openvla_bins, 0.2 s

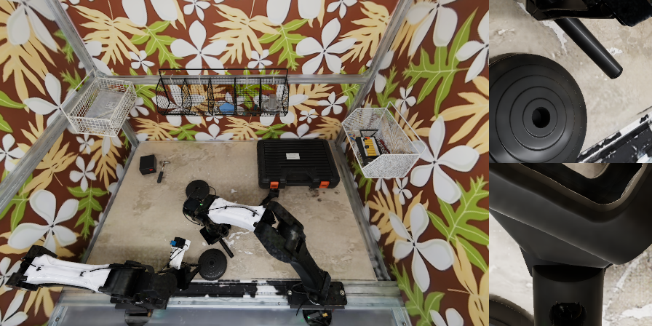R -101 296 840, 5 65 76, 78 -50 37, 16. L -159 361 733, 65 7 75, 76 -14 -64, 0. Camera 889, -2 -62 -79

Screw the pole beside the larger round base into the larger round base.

127 119 116 121 114 128 0 128 128 128 128 128 128 0
